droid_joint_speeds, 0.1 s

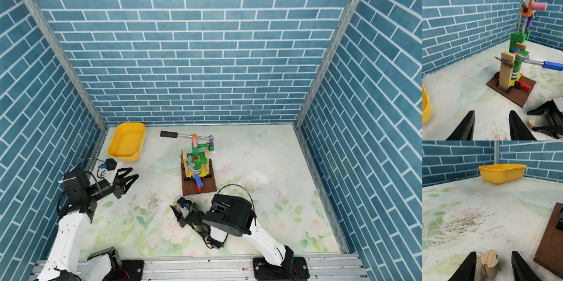R joints 65 133 39 84 18 2, 249 102 25, 68 72 -17, 73 -69 1, 41. L joints 18 55 34 -11 59 26, 288 246 225, 68 -68 -27, -70 -71 1, 40. Camera -126 -45 914, 64 -1 -77, -2 -100 0

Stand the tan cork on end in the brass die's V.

[-0.01, -0.01, -0.02, 0.01, 0.00, 0.00, 0.54, 0.00, 0.00, 0.00, 0.00, 0.00, 0.00, 0.55]
